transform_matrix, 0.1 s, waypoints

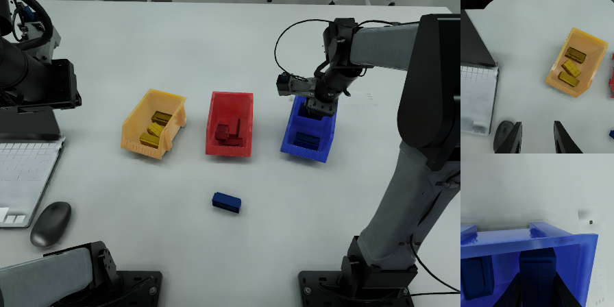R 420 -212 70, 31 9 -95, 92 -29 28, 31. L 271 291 240, 49 7 -87, 14 -99 -1, 36. Camera -77 1 567, 58 0 -81, 0 -100 0
right matrix: 0.249 0.917 0.312 0.420 0.953 -0.289 0.088 -0.212 0.171 0.276 -0.946 0.070; gripper: 0.031
left matrix: 0.859 0.138 0.492 0.271 0.117 -0.990 0.073 0.291 0.498 -0.005 -0.867 0.240; gripper: 0.036

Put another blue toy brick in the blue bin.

right matrix: 0.240 0.941 0.240 0.409 0.956 -0.272 0.110 -0.211 0.169 0.203 -0.965 0.013; gripper: 0.000
left matrix: 0.860 0.141 0.491 0.271 0.120 -0.990 0.074 0.291 0.497 -0.005 -0.868 0.240
